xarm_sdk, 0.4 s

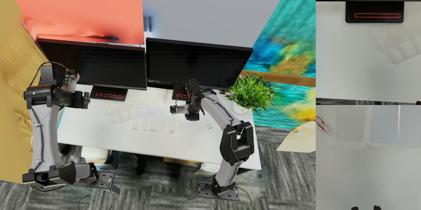R 346 -150 96, 7 13 -99, 100 6 8, 16. L 274 359 305, 48 2 -88, 0 -100 -2, 91. Camera -107 -3 966, 51 2 -86, 8 -100 2
right.set_servo_cartesian([346.4, -149.9, 95.5, 175.5, -7.0, 93.8])
right.set_gripper_position(152)
left.set_servo_cartesian([274.1, 358.9, 305.3, -178.7, -28.9, -0.6])
left.set_gripper_position(841)

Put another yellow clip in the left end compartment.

right.set_servo_cartesian([341.2, -215.1, 91.9, 177.6, -3.3, 102.8])
right.set_gripper_position(153)
left.set_servo_cartesian([274.2, 358.7, 305.4, -178.8, -28.9, -0.5])
left.set_gripper_position(846)
